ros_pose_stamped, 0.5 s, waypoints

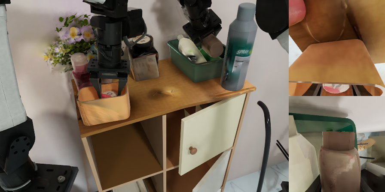R 510 -96 98, 48 -28 -83, 29 -84 46, 47. L 234 175 68, -14 11 -98, 17 -98 -14, 45. Camera -243 2 428, 79 13 -60, 12 -99 -6
right_pose: {position: {x: 0.5095, y: -0.0964, z: 0.0985}, orientation: {x: 0.935, y: 0.203, z: 0.214, w: 0.199}}
right_gripper: {position: 0.0466}
left_pose: {position: {x: 0.2344, y: 0.1745, z: 0.0679}, orientation: {x: -0.992, y: -0.087, z: 0.063, w: 0.063}}
left_gripper: {position: 0.0447}

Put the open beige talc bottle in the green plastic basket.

right_pose: {position: {x: 0.5028, y: -0.1073, z: 0.0785}, orientation: {x: 0.938, y: 0.204, z: 0.200, w: 0.195}}
right_gripper: {position: 0.0015}
left_pose: {position: {x: 0.2322, y: 0.1763, z: 0.0599}, orientation: {x: -0.992, y: -0.084, z: 0.057, w: 0.069}}
left_gripper: {position: 0.0000}
